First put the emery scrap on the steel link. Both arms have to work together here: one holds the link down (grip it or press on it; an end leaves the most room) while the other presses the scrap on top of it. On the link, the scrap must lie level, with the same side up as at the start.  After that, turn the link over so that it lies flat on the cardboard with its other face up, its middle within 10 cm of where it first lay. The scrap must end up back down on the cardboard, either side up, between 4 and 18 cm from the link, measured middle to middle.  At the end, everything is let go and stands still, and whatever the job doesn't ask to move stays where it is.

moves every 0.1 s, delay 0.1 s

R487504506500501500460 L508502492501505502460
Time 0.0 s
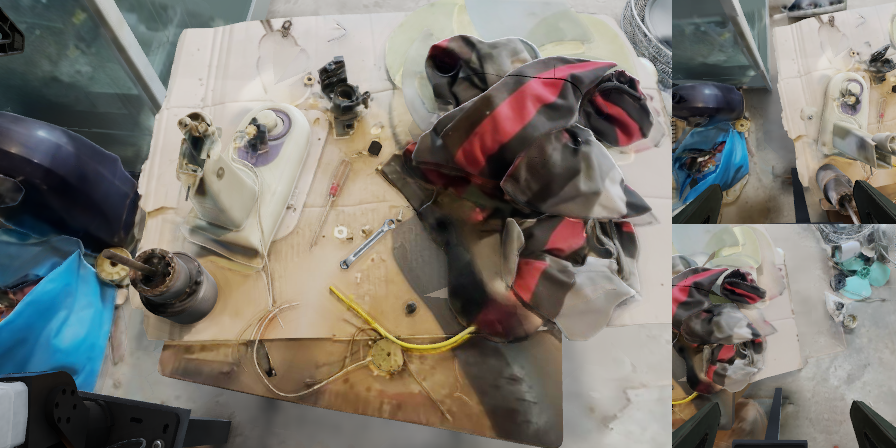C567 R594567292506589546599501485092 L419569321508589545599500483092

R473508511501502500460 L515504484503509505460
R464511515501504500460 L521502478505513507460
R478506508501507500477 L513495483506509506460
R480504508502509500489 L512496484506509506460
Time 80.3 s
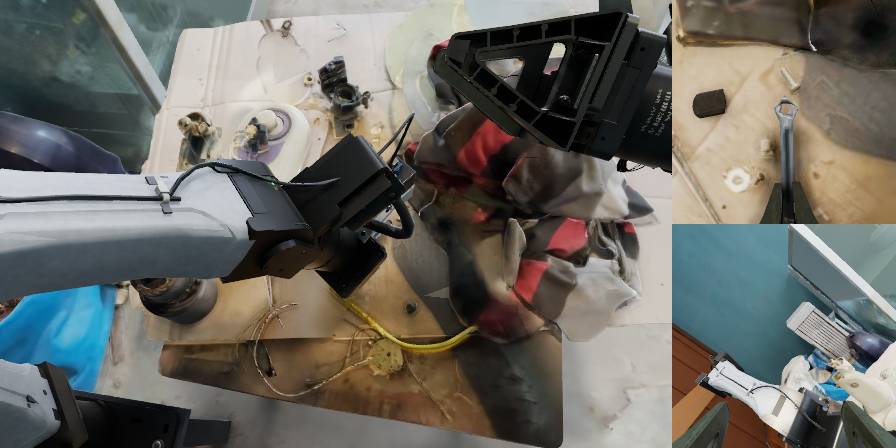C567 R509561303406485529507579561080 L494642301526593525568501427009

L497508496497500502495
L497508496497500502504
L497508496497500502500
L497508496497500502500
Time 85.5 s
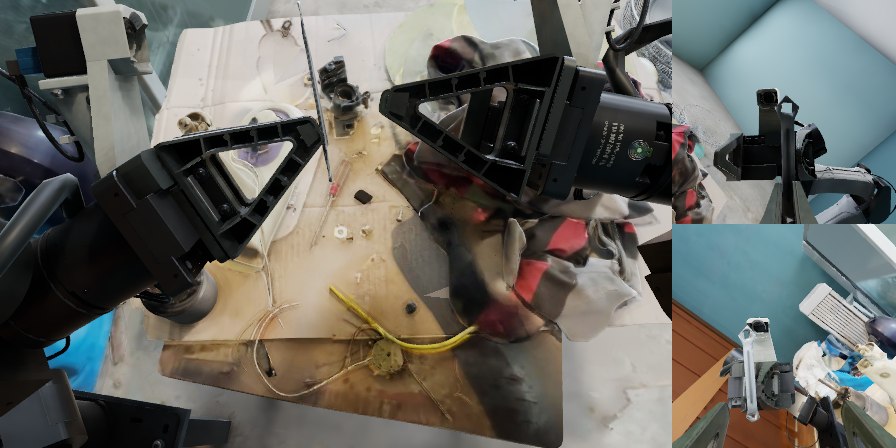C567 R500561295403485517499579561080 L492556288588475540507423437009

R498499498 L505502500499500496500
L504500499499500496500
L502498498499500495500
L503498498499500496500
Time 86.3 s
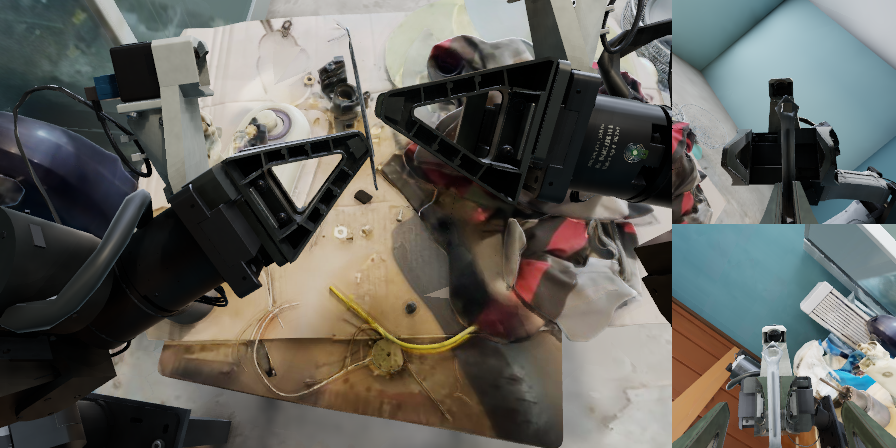C567 R499561294402485517499579561080 L498562289587474542506421439009

L496492497500501497500
L496492497500501497500
L497492497500501497500
L497492497500501497500
L497492497500501497500
L497492496500501497500
L497492496500501497500
L496492497500501497500
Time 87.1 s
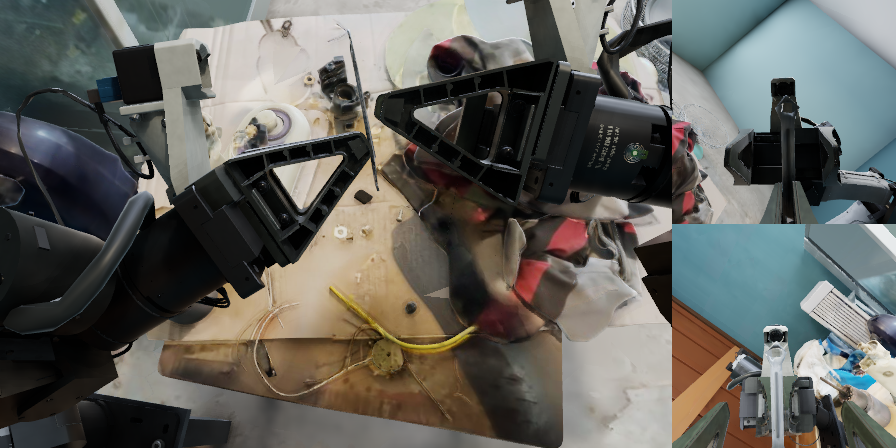C567 R499561294402486516498579561080 L498562289587474543506421439009

L496492497500501497500
L496492497500501497500
L496492497500501497500
L500496497501502497500
L503499497501502498500
L506504498
L505506499
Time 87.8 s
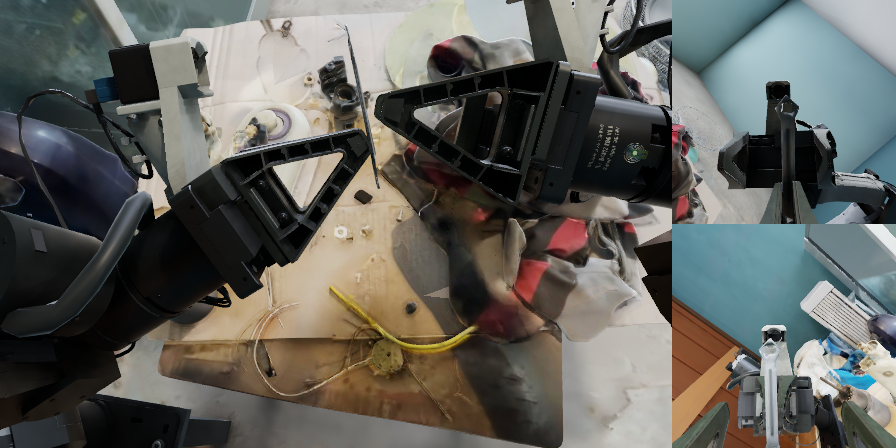C567 R499561294402486516498579561080 L498561289586472542504421439009

L504505498
L504504498500502500500
L506506498
L506506498
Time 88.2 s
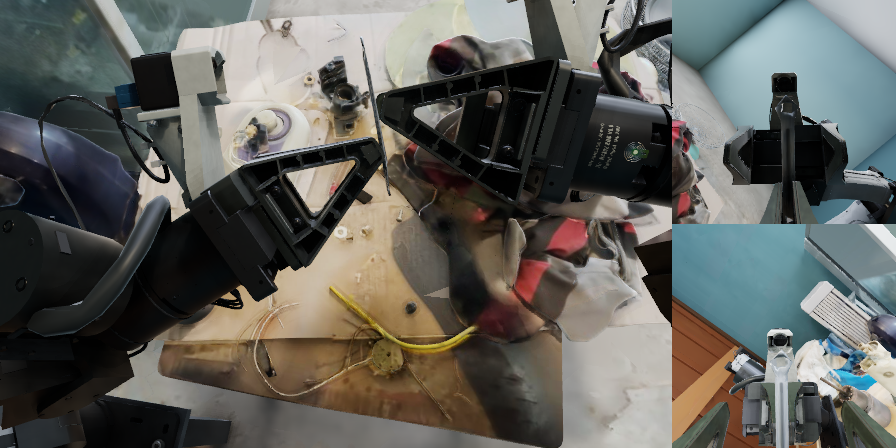C567 R499560294402485516498579561080 L500563289587473541505421439009

L505505498500502500500
L503502498
L502500498
L501498497
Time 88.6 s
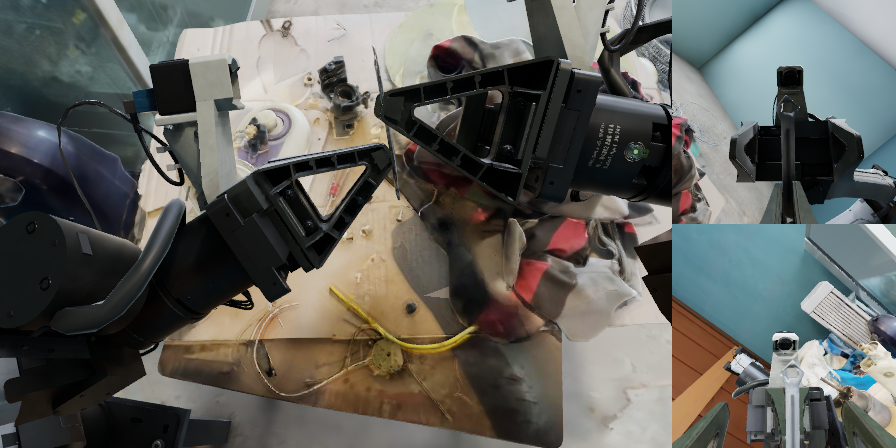C567 R499560294402485516498579561080 L501565289587474541505421439009

L501498497
L500498498
L500498498
L500498498
L500498498
L500498498
L500498498
L500498498
L500498498
L500499498
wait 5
R500500500500500500494 L500499498
R500500500500500500494 L501499498
R500500500500500500488 L500499499
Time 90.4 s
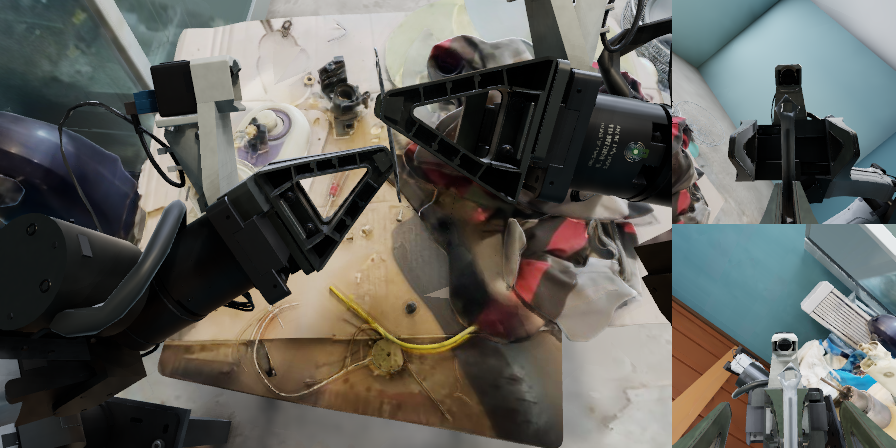C567 R499560294402485516498579561076 L501565289587473540504421439009

R500500500500500500488 L500499499
R500500500500500500488
R500500500500500500492
hold
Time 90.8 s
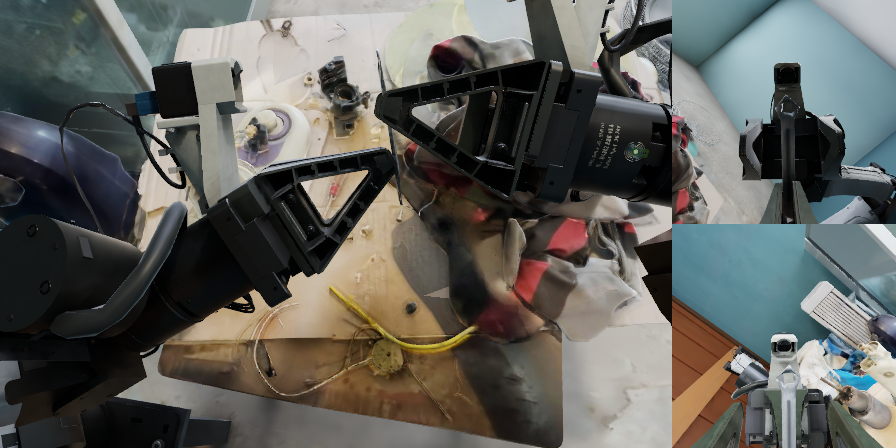C567 R499560294402485516498579561059 L501565288588473540504421439009

hold
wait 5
R500500500500500500494
R500500500500500500494
R500500500500500500488
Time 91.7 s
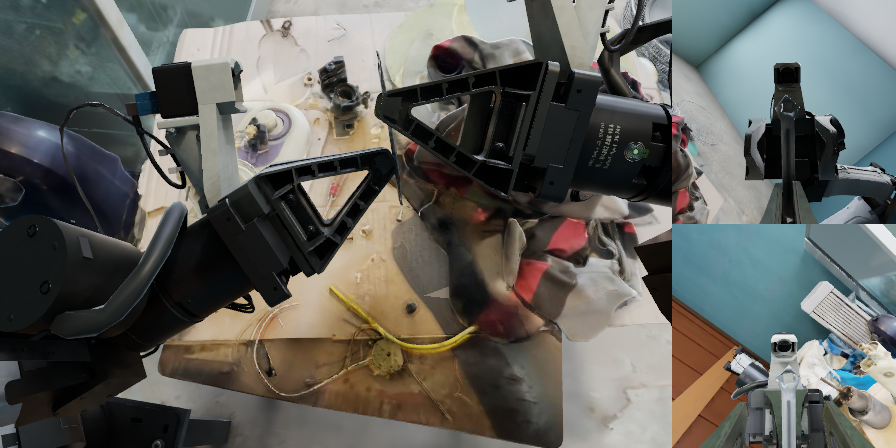C567 R499560294402485516498579561052 L501565288588473540504421439009

R500500500500500500488
R500500500500500500488
R500500500500500500488
R500501500500500500488
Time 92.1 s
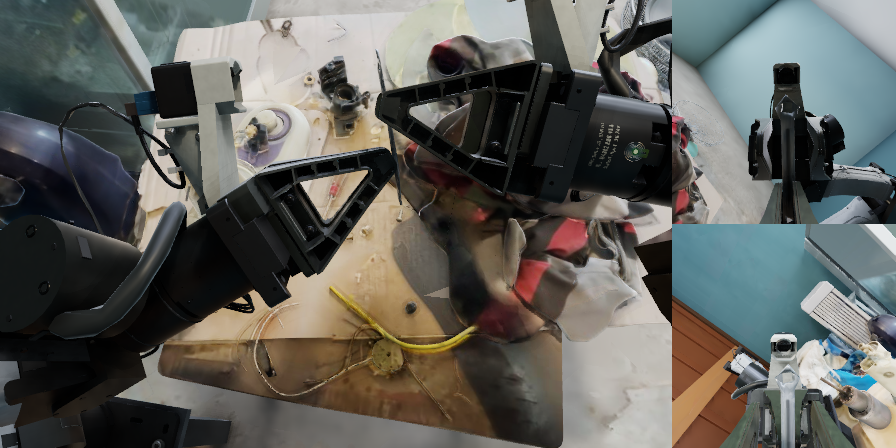C567 R499560294402485516498579561034 L501565288588473540504421439009

R500501500500500500488
R500501500500500500488
R500500500500500500488
R500500500500500500490
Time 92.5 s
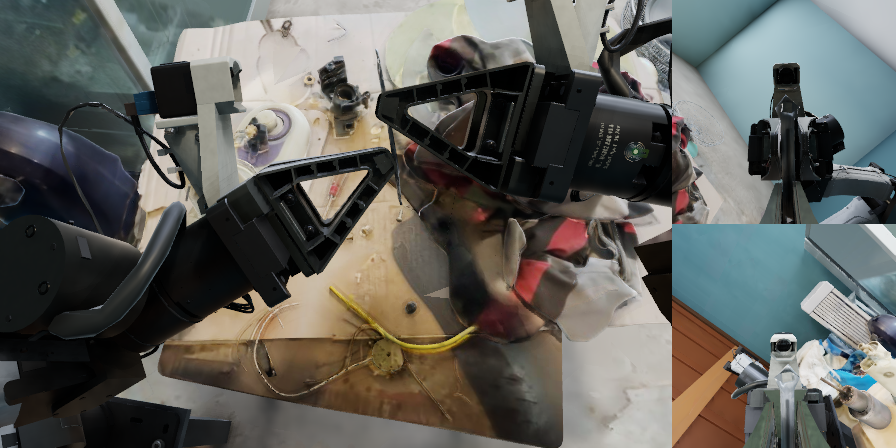C567 R499560294402485516498579561015 L501565288588473540504421439009

R500500500500500500493
R500500500500500500494
R500500500500500500495
R500500500500500500495
